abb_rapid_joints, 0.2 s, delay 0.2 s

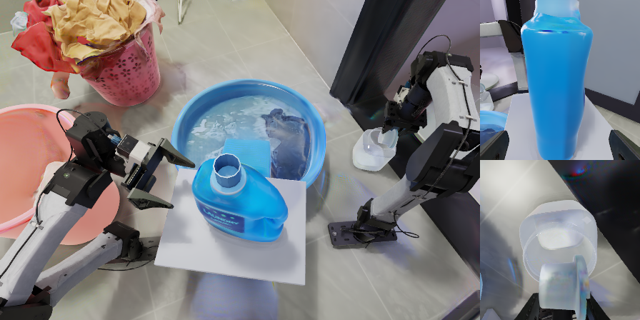R joints -22 92 86 -86 0 0, 254 -454 173, -3 1 -100, -36 -93 0, 39. L joints -29 44 49 -18 87 12, 51 135 363, -44 -90 -1, -90 44 2, 91. Camera -161 19 840, 47 -1 -88, -7 -100 -2
T_ROB_R: MoveAbsJ [-21.5,92.1,86.5,-86.0,0.2,0.0], vmax, fine, tool0;
T_ROB_R: g_MoveTo 38.9;
T_ROB_L: MoveAbsJ [-28.7,44.2,49.4,-17.7,87.3,11.6], vmax, fine, tool0;
T_ROB_L: g_MoveTo 91.3;

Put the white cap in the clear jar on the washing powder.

T_ROB_R: MoveAbsJ [-21.4,93.4,78.7,-75.9,0.3,0.1], vmax, fine, tool0;
T_ROB_R: g_MoveTo 0.0;
T_ROB_L: g_MoveTo 92.2;
